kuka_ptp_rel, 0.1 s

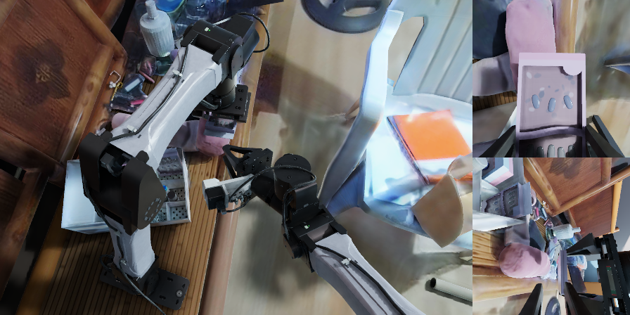R joints 44 85 47 20 -19 -77, 284 123 201, 42 85 -30, 43 11 90, 23. L joints -10 111 110 -84 -1 -21, 377 170 180, 9 2 -100, 19 -98 0, 66. Camera 41 21 803, 37 13 -92, 33 -94 0

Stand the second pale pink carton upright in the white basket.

R: PTP_REL {A1 -0.12, A2 1.77, A3 0.96, A4 1.02, A5 -0.18, A6 0.15}
R: GRIP(22.2)
L: GRIP(62.6)
